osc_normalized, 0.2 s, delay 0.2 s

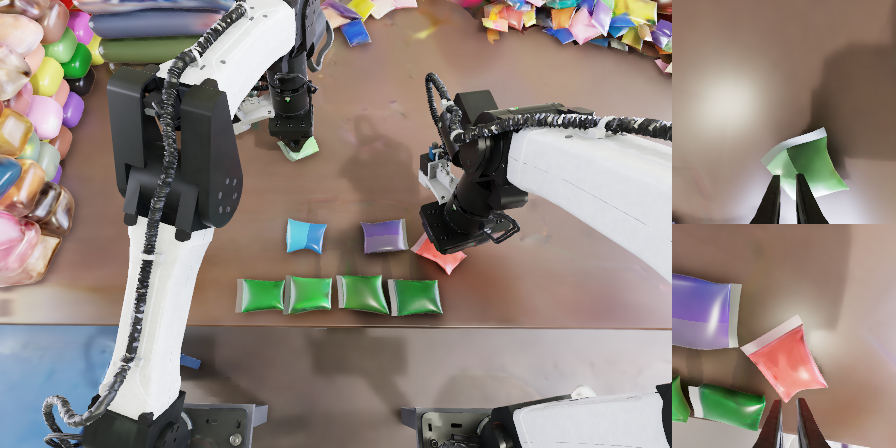R 265 -167 54, -2 -1 -100, 32 -95 0, 11. L 458 77 36, -7 1 -100, 100 3 -7, 11. Camera 55 1 565, 42 0 -91, 2 -100 0

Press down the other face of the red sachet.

[0.000, 0.000, 0.000, 0.000, 0.000, 0.000, 0.77, 0.001, 0.004, 0.005, -0.005, 0.001, 0.000, 0.77]
